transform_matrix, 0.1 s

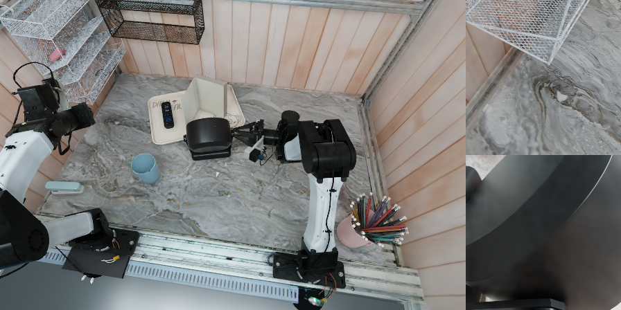R 393 -48 99, 4 100 -5, 23 4 97, 24. L 322 445 196, 72 33 -61, 45 -89 5, 65. Camera -109 -102 760, 53 7 -85, 14 -99 0
right matrix: -0.972 0.231 0.042 0.393 0.051 0.036 0.998 -0.048 0.229 0.972 -0.047 0.099; gripper: 0.024
left matrix: 0.527 0.451 0.720 0.322 0.311 -0.891 0.331 0.445 0.791 0.049 -0.610 0.196; gripper: 0.065

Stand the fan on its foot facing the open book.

right matrix: -0.968 0.245 0.043 0.391 0.054 0.035 0.998 -0.049 0.243 0.969 -0.047 0.096; gripper: 0.000
left matrix: 0.527 0.452 0.719 0.322 0.312 -0.891 0.331 0.445 0.790 0.050 -0.610 0.196
